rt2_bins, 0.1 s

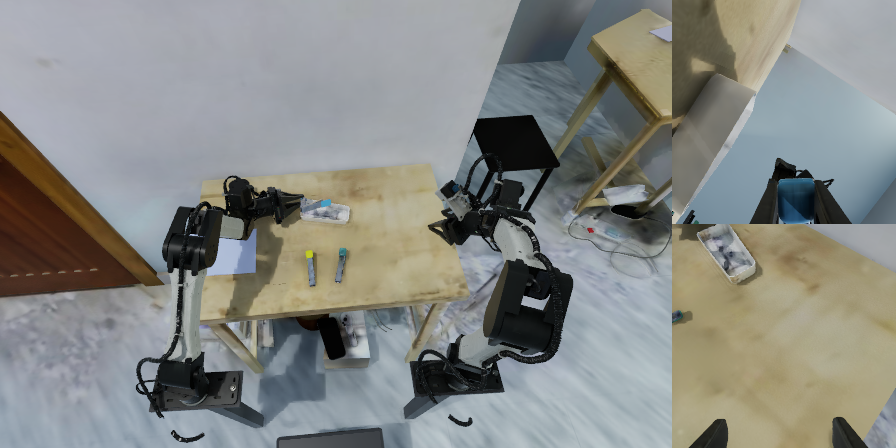R 357 -311 157, 55 55 -63, 70 -72 -2, 58. L 512 61 69, 28 -95 -11, 54 6 84, 20. Camera -166 -30 959, 55 -1 -84, -5 -100 -2

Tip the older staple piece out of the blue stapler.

0 128 128 128 128 128 128 97 127 132 131 135 116 127 255
